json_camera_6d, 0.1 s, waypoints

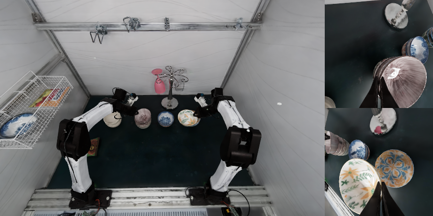R 212 44 804, -47 29 83, 86 -5 51, 4. L -179 35 869, 48 25 84, 84 14 -53, 5. Camera 798, 0 -64 -76
{"right": {"position": [0.212, 0.044, 0.804], "rotation": [-0.190, -0.956, 0.222, 0.861, -0.054, 0.505], "gripper": 0.004}, "left": {"position": [-0.179, 0.035, 0.869], "rotation": [0.246, -0.958, 0.145, 0.840, 0.136, -0.526], "gripper": 0.005}}

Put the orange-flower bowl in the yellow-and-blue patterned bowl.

{"right": {"position": [0.210, 0.044, 0.801], "rotation": [-0.189, -0.956, 0.223, 0.853, -0.047, 0.520], "gripper": 0.000}, "left": {"position": [-0.178, 0.035, 0.870], "rotation": [0.247, -0.957, 0.154, 0.839, 0.132, -0.527], "gripper": 0.000}}
